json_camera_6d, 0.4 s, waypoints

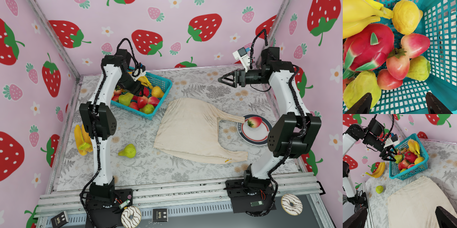R 216 -148 801, -90 -4 44, 43 -29 86, 86. L -177 -111 974, 24 37 90, 82 42 -39, 67. Camera 900, -2 -54 -84
{"right": {"position": [0.216, -0.148, 0.801], "rotation": [-0.093, -0.957, -0.274, 0.431, -0.286, 0.856], "gripper": 0.086}, "left": {"position": [-0.177, -0.111, 0.974], "rotation": [0.518, -0.830, 0.205, 0.821, 0.416, -0.390], "gripper": 0.067}}

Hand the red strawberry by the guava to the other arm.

{"right": {"position": [0.227, -0.137, 0.785], "rotation": [-0.054, -0.969, -0.241, 0.353, -0.244, 0.903], "gripper": 0.086}, "left": {"position": [-0.183, -0.116, 0.987], "rotation": [0.456, -0.848, 0.271, 0.865, 0.351, -0.357], "gripper": 0.066}}
